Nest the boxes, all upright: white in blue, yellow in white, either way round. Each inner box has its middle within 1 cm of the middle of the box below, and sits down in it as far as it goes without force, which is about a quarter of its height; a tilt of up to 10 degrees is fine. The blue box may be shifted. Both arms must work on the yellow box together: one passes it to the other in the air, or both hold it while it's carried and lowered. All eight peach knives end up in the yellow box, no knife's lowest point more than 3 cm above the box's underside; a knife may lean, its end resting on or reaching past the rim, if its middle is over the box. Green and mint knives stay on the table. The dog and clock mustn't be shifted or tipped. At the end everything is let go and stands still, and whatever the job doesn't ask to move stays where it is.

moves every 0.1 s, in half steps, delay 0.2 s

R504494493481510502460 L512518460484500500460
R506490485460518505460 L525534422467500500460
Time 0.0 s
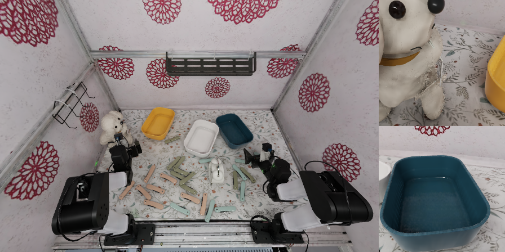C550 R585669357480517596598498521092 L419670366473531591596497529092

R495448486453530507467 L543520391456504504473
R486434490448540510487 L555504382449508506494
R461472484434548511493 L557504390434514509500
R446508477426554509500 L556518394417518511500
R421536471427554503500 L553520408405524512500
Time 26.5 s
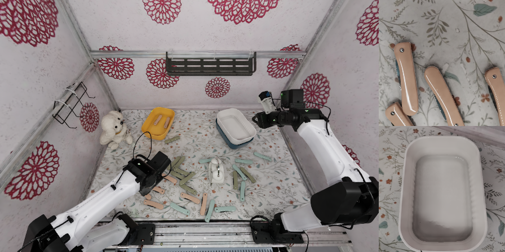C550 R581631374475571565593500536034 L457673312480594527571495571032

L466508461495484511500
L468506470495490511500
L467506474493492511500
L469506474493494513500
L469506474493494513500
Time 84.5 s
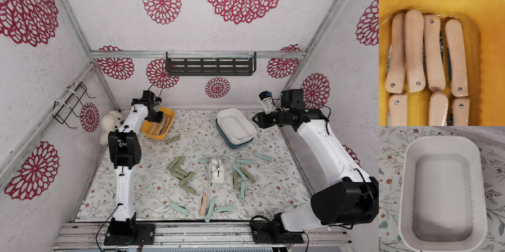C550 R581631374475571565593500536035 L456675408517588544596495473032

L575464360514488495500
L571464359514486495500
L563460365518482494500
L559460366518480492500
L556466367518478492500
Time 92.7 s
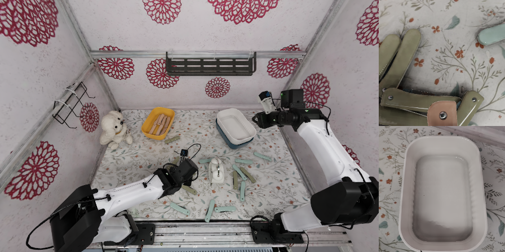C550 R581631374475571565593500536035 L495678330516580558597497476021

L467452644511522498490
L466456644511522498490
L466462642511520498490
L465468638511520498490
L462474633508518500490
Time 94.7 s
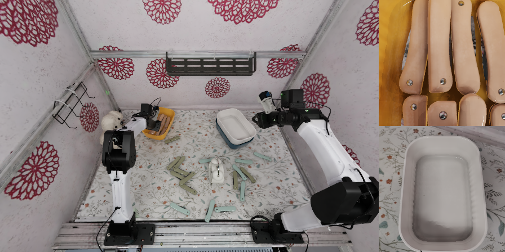C550 R581631374475571565593500536035 L449691409511582556597505474021

L510494519513508497490
L510492517511508496490
L510492517511508496490
L512488519511508496490
L510488519511508496490
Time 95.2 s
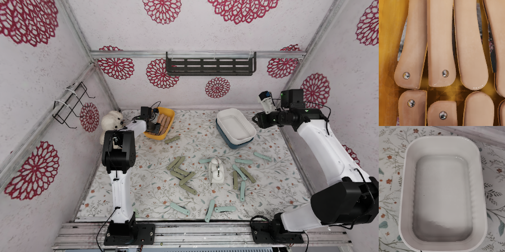C550 R581631374475571565593500536035 L449694408511582556596505474021

L510488517511508496490
L509490514509506496490
L506494510507504498490
L503498505
hold
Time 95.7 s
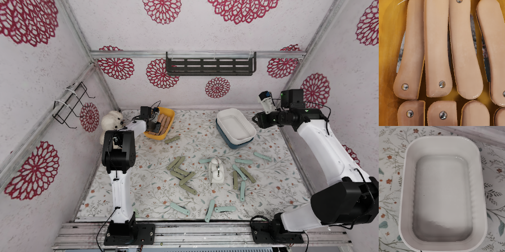C550 R581631374475571565593500536035 L450693410514579560596505472021

hold
hold
hold
L500498490494498501514
L499494479487498501511
L501468478487498501509
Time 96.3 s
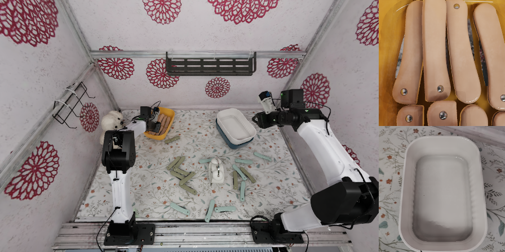C550 R581631374475571565593500536035 L450692411515578561596505471021

L502436482490498500500
L506382499503498497500
L512336511515498495500
L522312495525498492500
L532302479529496489500
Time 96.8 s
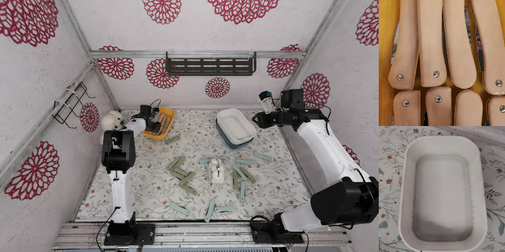C550 R581631374475571565593500536035 L450690408515582555596503471032

L537332449526498486500
L542376428518498486500
L541426434509500488500
L532448450506500491500
L520458476508498494500
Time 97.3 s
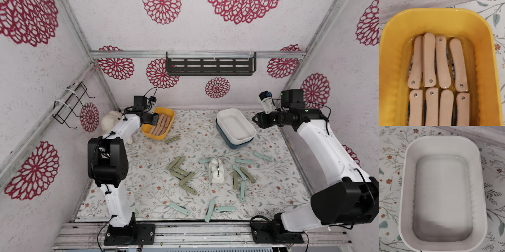C550 R581631374475571565593500536035 L453664402518574565596502472032

L513458487508498494500
L512456495509498496500
L511452496509498496500
L509454496509498496500
L509454496509498496500
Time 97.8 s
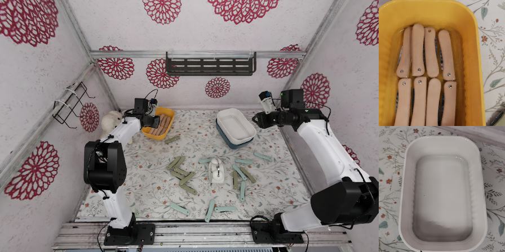C550 R581631374475571565593500536035 L455664398519574565596500471032

L509458496509500496500
L505472497
L502494499
L500508500
L500512500
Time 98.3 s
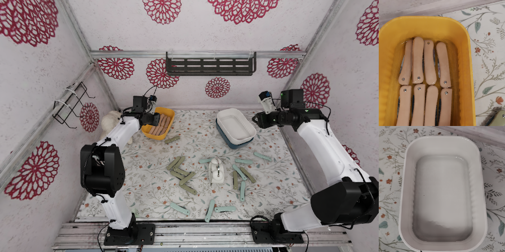C550 R581631374475571565593500536035 L457657397520570568596500472032

L500508500
L500508500
L500508502
L500508502
L500508502
L500508502
L500508502
L506536499480494516509
L514566495464488528509
L546574523463490536505
L568568543466494537500
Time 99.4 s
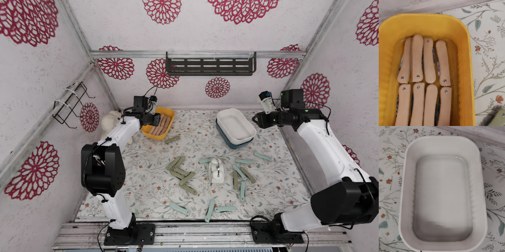C550 R581631374475571565593500536035 L458659398519573566596501472037

L567560563480496530500
L556558569492496525500
L515574539491494519500
L491588519492492515500
L469584499489492512500
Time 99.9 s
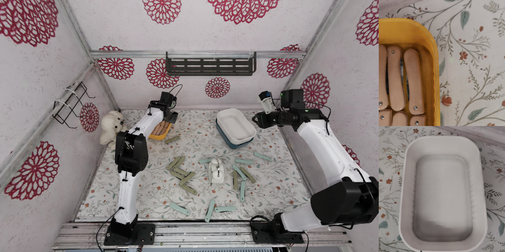C550 R581631374475571565593500536035 L476672410509582556594512468040

L468576496492492508500
L469558499494492507500
L473544500496494507500
L479526501499494506500
L483516502499496506500
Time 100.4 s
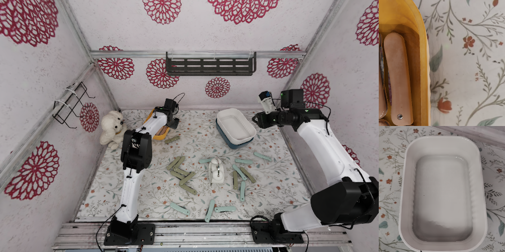C550 R581631374475571565593500536035 L475686410504586551594514469040

L481514502499496506500
L483512502499496506500
L484512500499496506500
L482514500499496506500
L484514500497496503500
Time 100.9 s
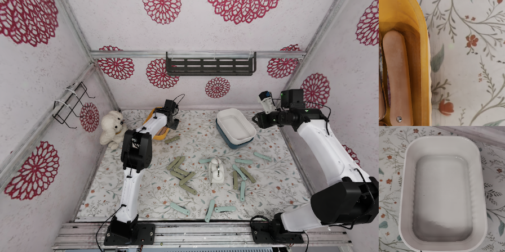C550 R581631374475571565593500536035 L474687410504586552594514469040

L488512499
L492508498
hold
L502496499
L502494499
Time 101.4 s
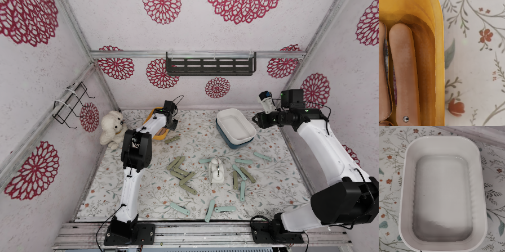C550 R581631374475571565593500536035 L472690410501586551594516471040

L502494499
L502494499
L502494500
L504494501
L504494501
L503494503
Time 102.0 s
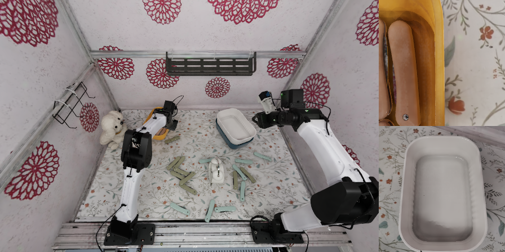C550 R581631374475571565593500536035 L472690410501587550594516471040

L501494502
L501494502502500500460
L503494503502500500460
L501494502502500500484
L502494500
L501494502500500498495
L502496500500500498495
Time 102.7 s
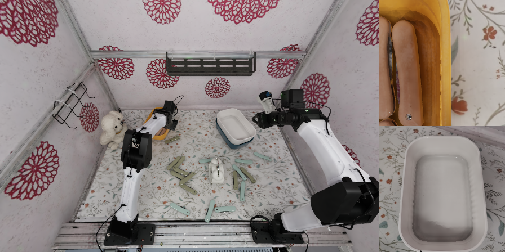C550 R581631374475571565593500536035 L471690410500586550594517471006

L501494502
L502496500
L502496500
L502496500
L502496500
L502496500
L502496500
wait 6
R482500488496494499505 L500486490496502501495
R463500475490486498505 L499476479491504502495
R435492464490478498500 L502446476491508502495
R417480460490472498500 L503420478495512503495
R407472457494468499500 L509390471501522504495
R404470456494466499500 L514366468509530504495
R402476456494466499500 L518356451515542506495
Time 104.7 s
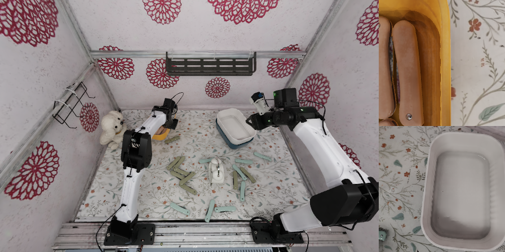C550 R573630370470574560590501544039 L473687407503589545594512469006

R402478456494466499500 L523352438518550504495
R403482458494466501500 L527374412516558504495
R403484460494466501500 L531404394511564507495
R403484460496466501500 L530430382506566508495
R401482458498464501500 L530440382508568508495
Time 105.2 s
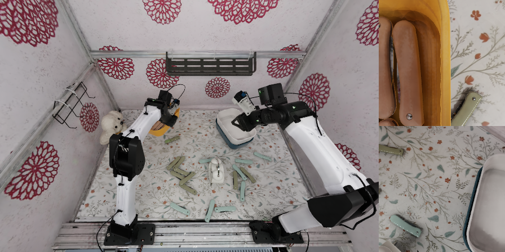C550 R553623362458574552578500563039 L476666396515588544586510450006

R401482458498466501500 L527446389508570508495
R403480460499466504500 L523446396510570509495
R412484464499470504500 L519456410510570509495
R421486469499472504500 L516470415508572508495
R442492476500480502500 L513484419506572510495
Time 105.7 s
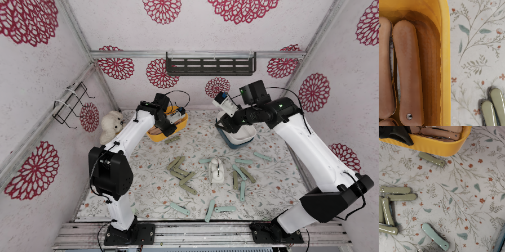C550 R530617354445572541560500580039 L481654371530589533558510419006

R457494483500484502500 L513490421504572507495
R478502489498490500500 L513490419505574505495
R489502495498494500500 L513488419506574501495
R493504496 L514486417507574498495
R495504497 L514486415507574496495
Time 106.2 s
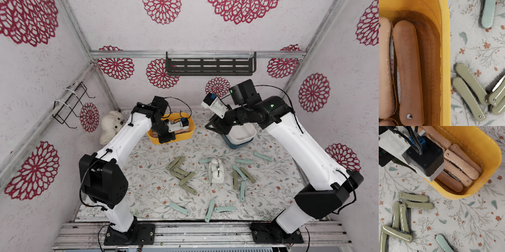C550 R521615351439571536551500586039 L483652357538591518523510403006

R494504499 L515486413506574493495
R494504499 L517488413507576489495
R494504499 L517490413507572487495
R497504497 L515490413506570485495
R497500497 L515490421506562485495
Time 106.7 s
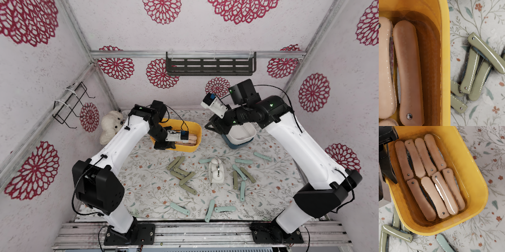C550 R520615351439571536551500586039 L484651345543590504488510401006

L515490430504554482495
L514494444504540484495
L511494453501532488495
L510494467500522490495
L510494476500516490495
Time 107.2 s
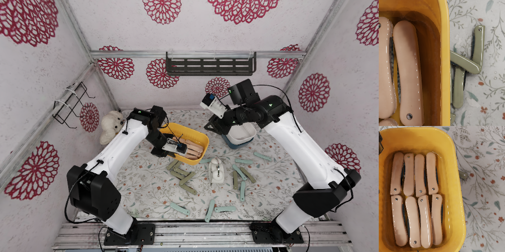C550 R520615350439571534549500587039 L485650334547588491459513410006

L509494480500512490495
L509494480500510492495
L509494480500510492495
L509494481500508492495
L508494483500508492495
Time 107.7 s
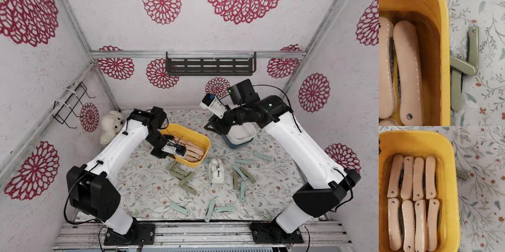C550 R520616350439571534549501587039 L486650332547588489454514413006

L507496489499506494495
L505498495
hold
hold
hold
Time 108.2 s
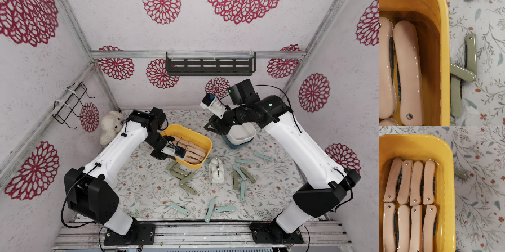C550 R520616350439571534549501587039 L487649330550586488451516414006

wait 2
R485518513491500502500
R469536526483500502500
R450564546473500500500
R439586555466500498500
R439594555468500494500
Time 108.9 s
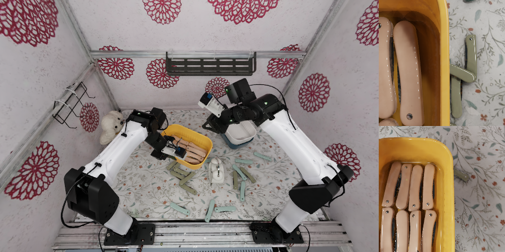C550 R517618354439572532549503587039 L487649330550586488451517415006

R443594548473500493500
R460588521477500492500
R470582503480498491500
R485570486483498492500
R492570482483498492500
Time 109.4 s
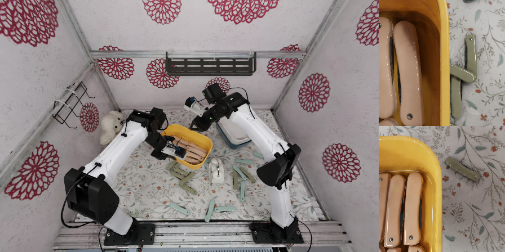C550 R505637365442579519549515586039 L487649330550586488451517415006

R500560484485500492500
R501542486491502496500
R499522494
R501512494
R500494498
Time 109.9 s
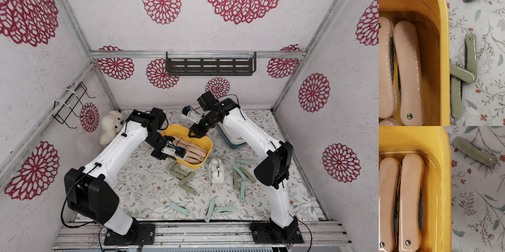C550 R504649362446584511549520585039 L487649330550586488451517415006

R500492498
R503492497
R503494497
R503494497
R503492495
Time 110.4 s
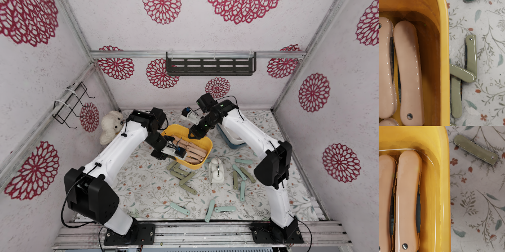C550 R504650363446584511549520585039 L487649330550586488451517415006

R503486497
R500486498
R500488498
R500494500
hold
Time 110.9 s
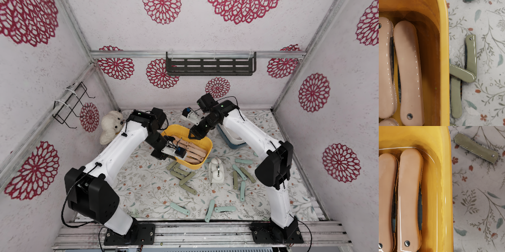C550 R504650362446584511549520584039 L487649330550586487451516415006

hold
hold
R500502500500500500461
R500502500500500500461
R500502500500500500483
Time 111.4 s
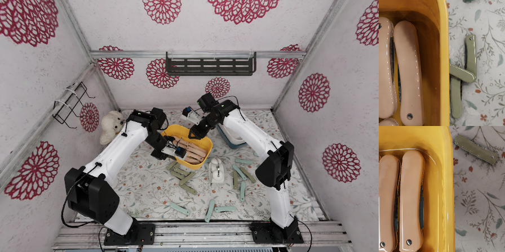C550 R504649362446583512549520585039 L487649330550586487451516415006

R500502500500498500495
R500502500500498500495
R500502500500498500495
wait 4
L497496495498500501530
L494492490498502501530
L486472488500500498522
L477454486501498494500
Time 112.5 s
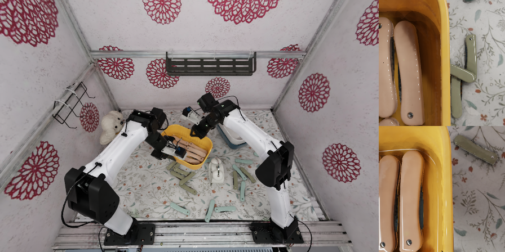C550 R504649362446583512549520585006 L487649330550585488451517415024

R503502497494502499495 L469424499510490486500
R508502492492502498495 L462398512519480480500
R519494496491504496495 L463398516521468472500
R530484505491506496495 L466410514516458467500
R541464526496510499495 L468444505502448459500
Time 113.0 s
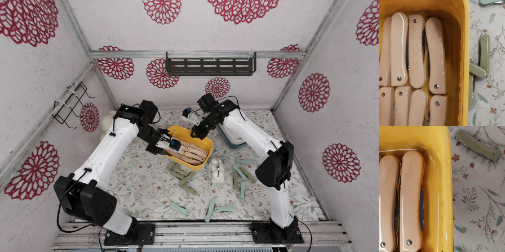C550 R505650361447585510548520585006 L483637334558581499459528413035

R554454548500514502495 L471470501493444453500
R571458562503518503495 L473490500484442445500
R578464568503520503495 L476486507483444440500
R591484565500524500495 L475480510483446434500
R596494562498526500495 L474476514484450430500
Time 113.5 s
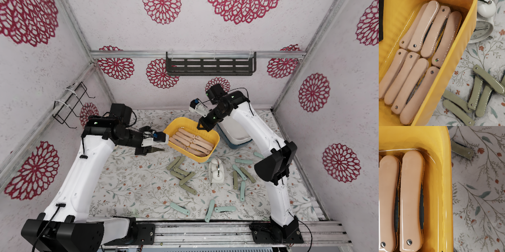C550 R515641369448584516555519581006 L476628333573564524499536407035

R603504560496528499495 L472480512484456430500
R604504564498528500495 L471480510484460430500
R605502566502528500495 L472490504484468439500
R605502566504528501495 L473500500484474445500
R607508561504528501495 L480504499487482460500
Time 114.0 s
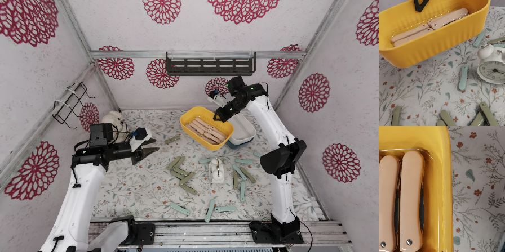C550 R533639380452584524568519571006 L470627334582538543538519410035

R607512559504528501495 L486508499490488471500
R606516556502528500495 L493502502495494485500
R608516555502528500495 L495504503498496491500
R608516557506528501495 L495504503
R606514562508528502495 L495508503
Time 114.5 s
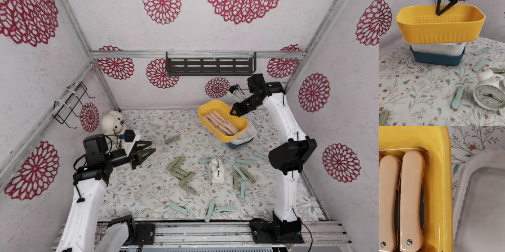C550 R556640390458584533580518557006 L467628333584521550552499414035

R598516565510524500495 L493512502
R589522567512522501495 L493514502
R570534560510516502495 L496510501
R555542552508512502495 L498506501
R537550542503508503495
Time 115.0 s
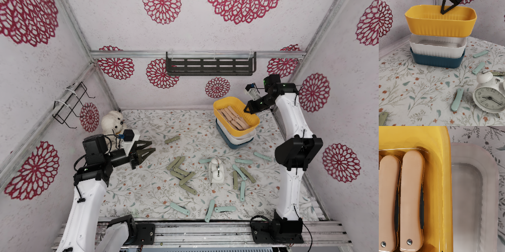C550 R580645400465583542589517542006 L467628333584519551552498415035

R527558535500506502495
R516550527 L498502501
R513536524500504502495
R509520521
R508508518
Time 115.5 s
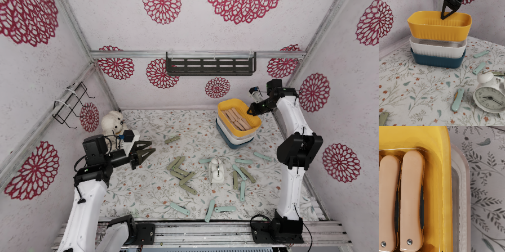C550 R586652404467584543591517538006 L467628333584519551552498415035

R508500518506502501495
R506496516506502501495
R506498516506502501495
R506498516506502501495
R505498514
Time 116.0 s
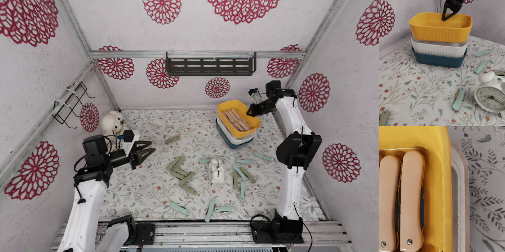C550 R586655405467584542591518537006 L466628333583519552553498415035

R504498511
R501498506
R497498503
R498496500
R498496500
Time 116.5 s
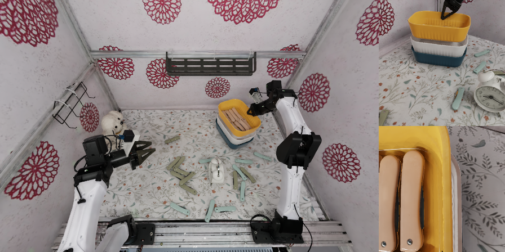C550 R588655406467583544591517537006 L466629333583520552553498415035

R498496500
R498496500
hold
hold
R497502497
R497502497
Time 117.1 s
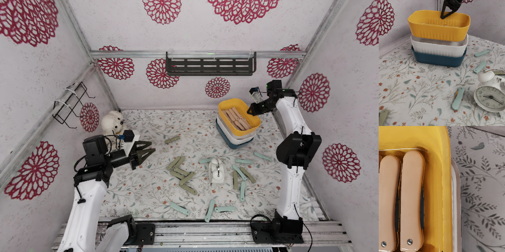C550 R588655407467583545592516537006 L466629333583520552553498415035

R499502498
R500502500500502502495
R502504500
R505506503501502502495
R505512503
R508518502
R506518499
R504512499
R502506499506502499495
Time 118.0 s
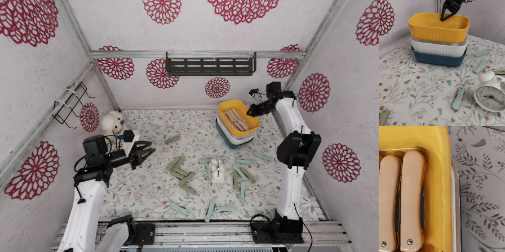C550 R588658407466583544592519536006 L466629333583520552553498415035

R502498499508502500495
R502492499509500498495
R500496498507500496495
R500498498505498495495
R503500497504500493495
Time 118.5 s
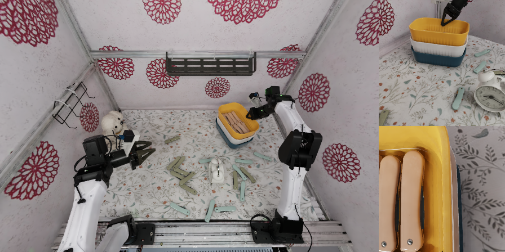C550 R588663406464583543591522534006 L466629333583520552553498415035

R505500497504500493495
R505498497504500493495
R505498497502500492495
R505498497502498492495
R505498497502498492495
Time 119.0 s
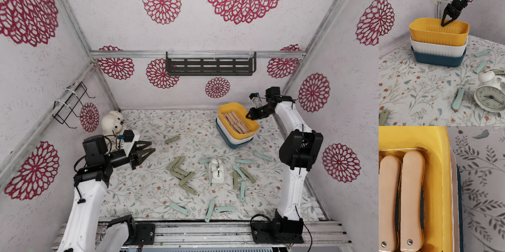C550 R588664406463582544591523534006 L466629333583520552553498415035

R505498497502500492495
R505498497502500492495
R505498497502500492495
R505498497502498492495
R503498497501498494495
hold
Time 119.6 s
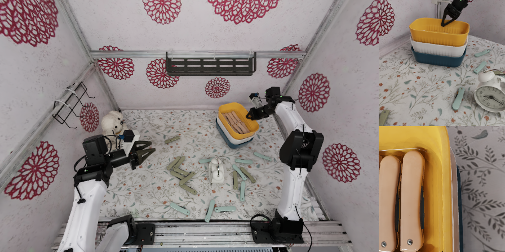C550 R588664406464582544592522534006 L466629333583520552553498415035

hold
hold
hold
R502502490496498499530
R500504484492498500530
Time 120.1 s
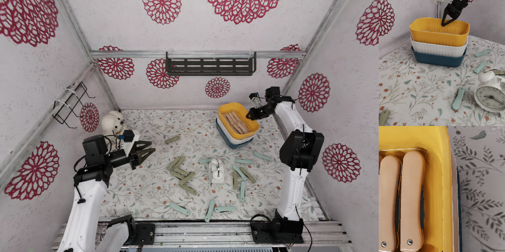C550 R588663406465582545592520534006 L466629333583520552553498415035

R503488470489500502521
R506472458485502505500
R515430464495504505500
R523394475507506504500
R526370467518508502500
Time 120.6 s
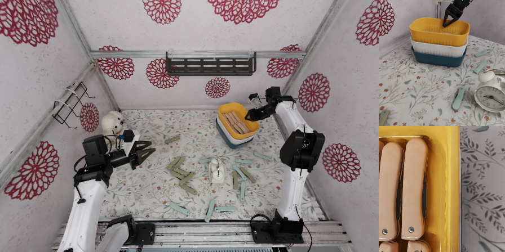C550 R589662403467584542591517537034 L466629333583520552553498415035

R523362454525508500500
R505378417525508498500
R489400390523506497500
R483426389519506498500
R481432407521504499500
